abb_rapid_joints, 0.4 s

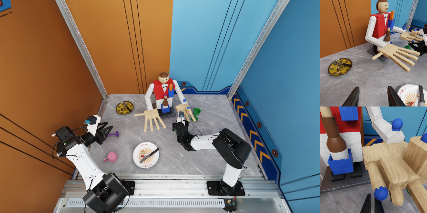R joints 45 105 47 40 45 13, 401 -70 132, 97 -2 -24, -1 -100 3, 6. L joints 48 59 55 -60 74 63, 246 337 286, 80 -55 -25, -57 -82 0, 41. Camera -123 55 885, 64 1 -77, 0 -100 -1
T_ROB_R: MoveAbsJ [45.3,104.9,46.6,40.0,44.6,12.7], vmax, fine, tool0;
T_ROB_R: g_MoveTo 5.7;
T_ROB_L: MoveAbsJ [48.3,59.0,55.3,-60.3,74.2,63.3], vmax, fine, tool0;
T_ROB_L: g_MoveTo 40.7;

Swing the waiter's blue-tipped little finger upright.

T_ROB_R: MoveAbsJ [45.3,100.4,48.1,36.3,44.8,12.8], vmax, fine, tool0;
T_ROB_R: g_MoveTo 5.4;
T_ROB_L: g_MoveTo 41.0;
